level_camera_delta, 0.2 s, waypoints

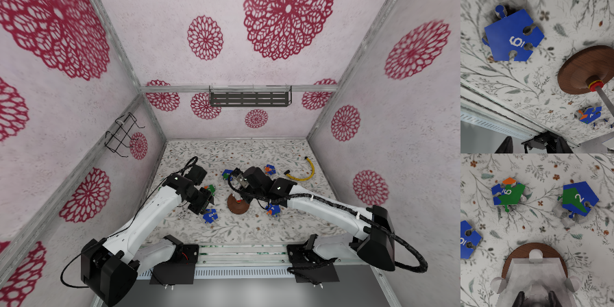R 48 626 296, -48 78 40, 64 0 77, 20. L -94 649 219, 40 92 -4, 50 -19 84, 36. Camera 799, 0 77 64, 100 0 0

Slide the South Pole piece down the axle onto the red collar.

R499509501500500500480 L500500500500500500501
